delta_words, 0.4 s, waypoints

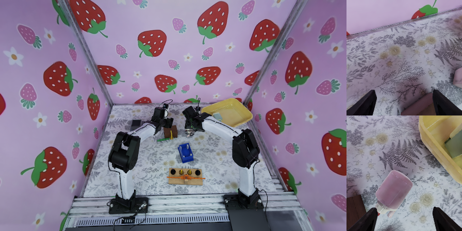R 148 787 567, 12 83 55, 98 1 -22, 77. L -49 792 624, 26 64 72, 94 0 -34, 78. Camera 911, 0 77 64, 100 0 0

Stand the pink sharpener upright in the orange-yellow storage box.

R right 19 up 15 near 2 tipaway 2 cw 2 tipleft 1 open 1 L right 22 up 9 near 3 tipnear 1 cw 3 open 1
